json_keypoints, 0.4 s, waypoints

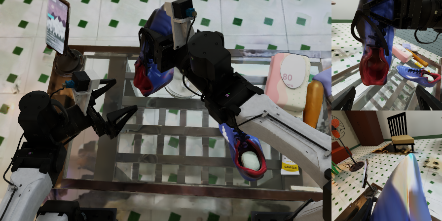R 401 59 294, 77 62 -17, 57 -78 -27, 45. L 276 141 218, 57 -80 -19, -77 -60 20, 94. Camera 0 0 869, 35 6 -94, 2 -100 -5
{"right": {"points": [308.6, -15.1, 314.6, 382.1, 84.5, 303.0, 419.1, 33.8, 285.5]}, "left": {"points": [207.3, 237.1, 241.4, 231.5, 107.0, 229.5, 319.7, 175.4, 206.6]}}

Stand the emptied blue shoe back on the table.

{"right": {"points": [292.0, -6.7, 312.1, 376.8, 76.5, 292.0, 387.9, 60.9, 284.5]}, "left": {"points": [214.7, 230.4, 239.1, 244.6, 101.3, 228.4, 330.8, 173.7, 207.7]}}
